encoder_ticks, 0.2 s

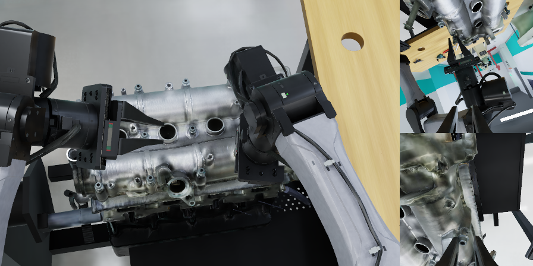R joints 22 102 108 -89 0 116, 316 -94 216, 9 6 -99, -99 7 -9, 20. L joints -8 92 113 -83 56 -94, 299 51 371, 15 -85 -51, 91 -8 40, 19. Camera 0 2 987, 44 -2 -90, -1 -100 1
2303,3212,3277,1038,2043,3367,20,1963,3096,3329,1107,2682,973,19

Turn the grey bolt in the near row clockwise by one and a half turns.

2305,3193,3290,1042,2056,3257,20,1963,3096,3329,1107,2682,973,20
